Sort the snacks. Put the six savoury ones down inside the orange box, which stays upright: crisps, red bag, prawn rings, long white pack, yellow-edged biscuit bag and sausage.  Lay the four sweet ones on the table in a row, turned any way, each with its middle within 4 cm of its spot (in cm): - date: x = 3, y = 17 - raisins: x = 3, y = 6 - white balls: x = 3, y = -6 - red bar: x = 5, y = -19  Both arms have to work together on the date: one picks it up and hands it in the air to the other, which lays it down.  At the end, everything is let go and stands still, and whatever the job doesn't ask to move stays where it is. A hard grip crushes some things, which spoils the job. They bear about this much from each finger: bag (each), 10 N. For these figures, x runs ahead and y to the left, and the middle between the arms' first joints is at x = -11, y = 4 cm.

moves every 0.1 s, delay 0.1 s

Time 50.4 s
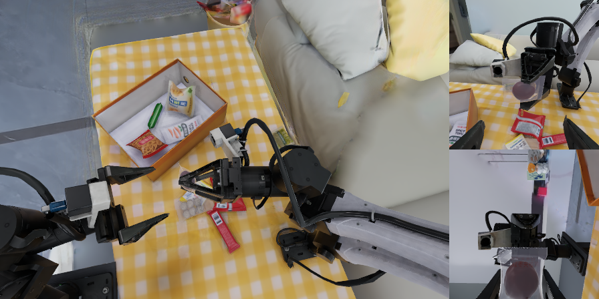C569 R490596268400501496501600498041 L481597264594501535535498406081

L500497501
L500498501
L500498501
L500498501
L500498501
L500498501
L500498501
L500498501
L500498501
hold
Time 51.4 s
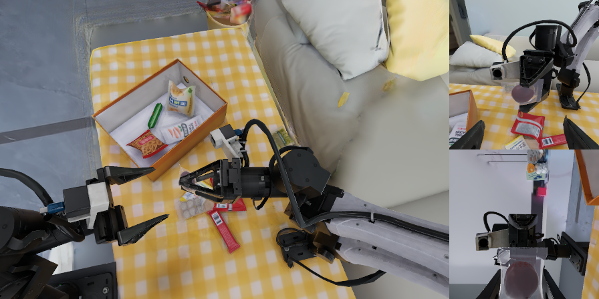C569 R490596268400501496501600498041 L481597264594501535535498406081

hold
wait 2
L504500507499493500500
L507501513499485500500
L513501515498482500500
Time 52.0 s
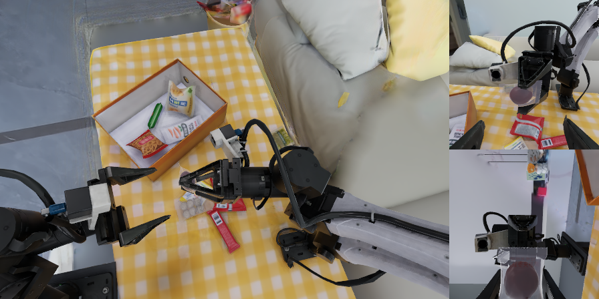C569 R490596268400501496501600498041 L483596263593501536536498407081

L515501518498479500500
L517501519498484500500
L517501521499488500500
L516501521499492499500
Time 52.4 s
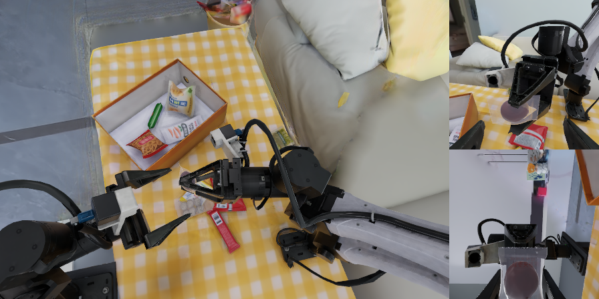C569 R490596268400501496501600498041 L491596266589502545545499411081

L517501517499495499500
L510499512499496499500
L504499508499497499500
L499498504500497498495
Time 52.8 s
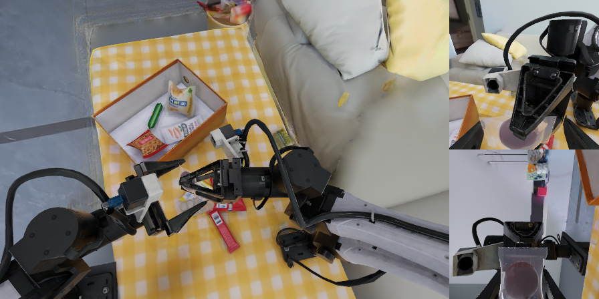C569 R490596268400501496501600498041 L496597269588503548548498412081

L499499503500498499495
L499500502499498499495
L499501502499498499495
L499501502499499499495
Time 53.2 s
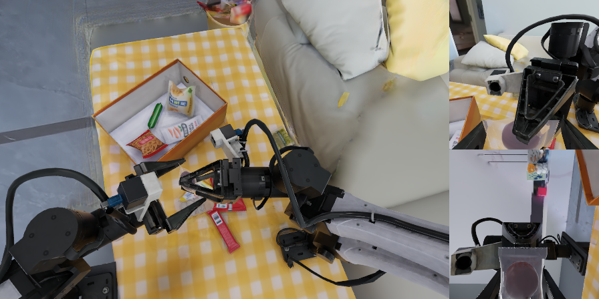C569 R490596268400501496501600498041 L495597270587502549549499413073

L500501501499499499495
L500502501499500500495
L499502500499500500495
L500502500499500500495
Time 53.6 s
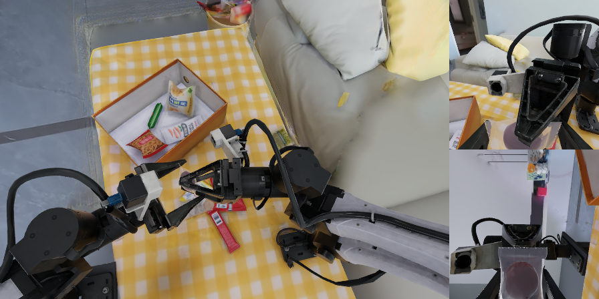C569 R490596268400501496501600498041 L495597270587502549549498413066

L500501500500500500495
L500501499500500500495
L500501499500501500495
L500502499500501501495
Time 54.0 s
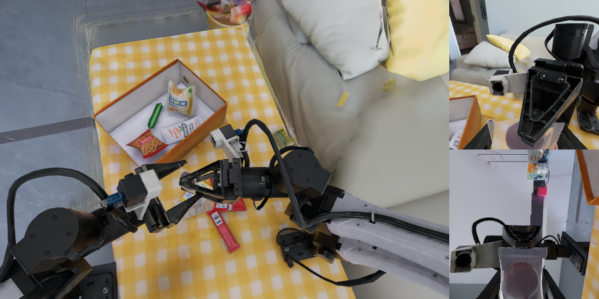C569 R490596268400501496501600498041 L495596271586501550550498414060

L500501498500501501495
L500501498500501500495
L500501498500501500495
L500501498500501500508
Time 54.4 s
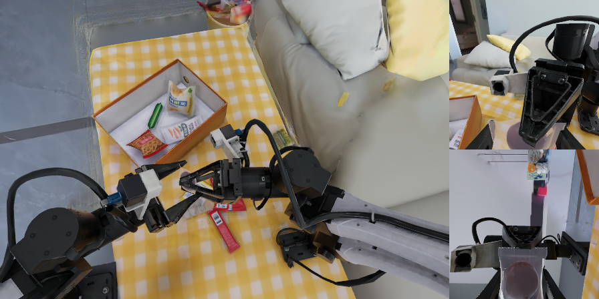C569 R490596267400501496501600498041 L495596271586501551551498414059

L500501498
L500501499
L500501499
L500501498
L500501499
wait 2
L501501498
L501502499
L500501499
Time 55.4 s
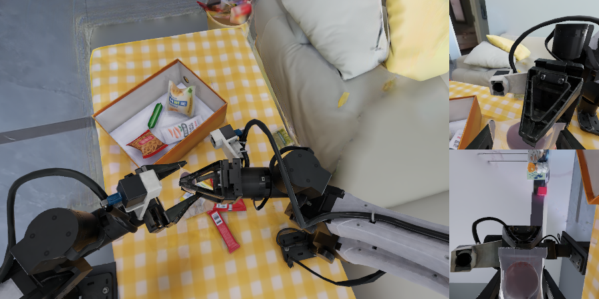C569 R490596267400501495501600498041 L495596270586501550550498414059

hold
hold
hold
R500500502500501500533
R500500501500500500533
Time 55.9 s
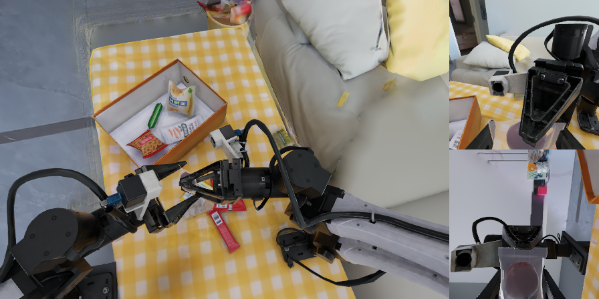C569 R490596267400501495501600498057 L496597270587501549549498413059

R499500501500500500516
L498500504
L498500504
L498500504
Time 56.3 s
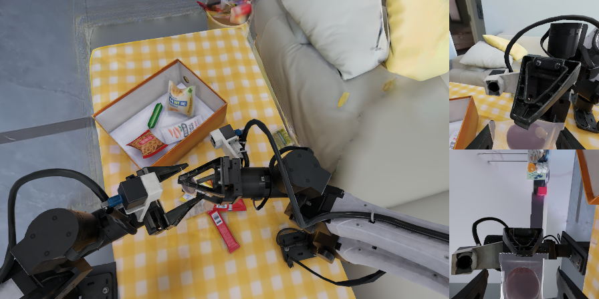C569 R490596267400501495501600498073 L496597269588501548548498412059

R513497499502499501500 L490498497501498500500
R525494497504498502500 L481495490502499499500
R531492495508497498500 L474491486502500502500
R529493492510496494500 L472487487502500504500
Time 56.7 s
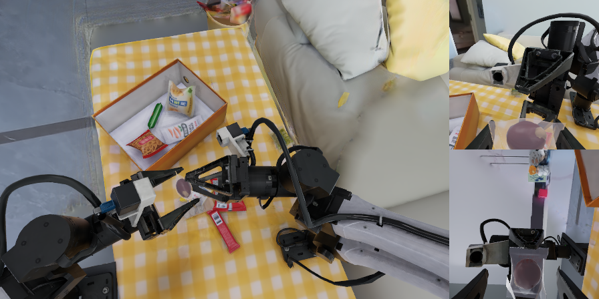C569 R496595268400502498502600500073 L491597267587503549549497413059

R520492490513495490500 L478487490500501510500
R512484490516494488500 L484485492499501513500
R507479491519494485495 L487478496499501516500
R506479492521494484495 L487474498500501517500
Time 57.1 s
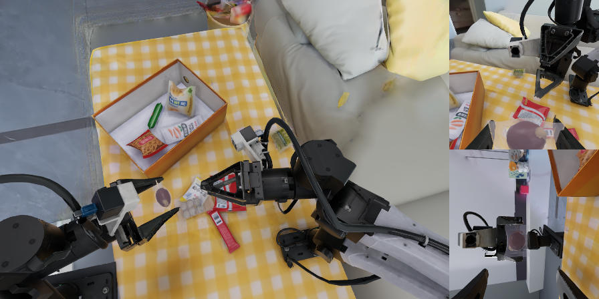C569 R502598265403525494525597504071 L483600263584525548551495414059

R506484492523494479494 L486477500498501521500
R506489492523495474495 L485482500496501523500
R507495493523495469494 L482487502494500527500
R508499495522495466494 L480496503492499530500
